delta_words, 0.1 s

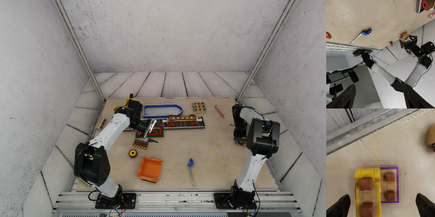R 503 829 467, 39 90 -18, -41 -1 -91, 92. L -25 657 389, 83 55 -14, 40 -41 82, 72. Camera 880, -1 75 66, 100 1 0

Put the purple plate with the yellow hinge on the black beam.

R right 7 down 15 tipright 1 open 1 L right 0 tipaway 0 open 1
